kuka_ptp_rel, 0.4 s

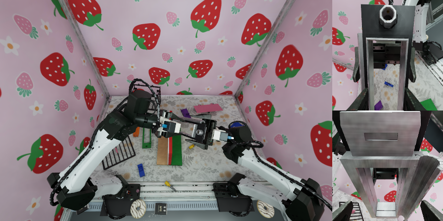R joints 35 56 37 50 -50 -13, 159 -37 419, 1 94 33, 79 -21 58, 92. L joints -42 72 93 -49 45 59, 157 5 434, -2 -94 -33, -79 22 -57, 46. Camera -117 65 878, 62 -1 -78, -1 -100 0

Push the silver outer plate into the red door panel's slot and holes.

R: PTP_REL {A1 1.29, A2 1.21, A3 0.78, A4 0.02, A5 1.01, A6 -0.42}
L: GRIP(0.4)
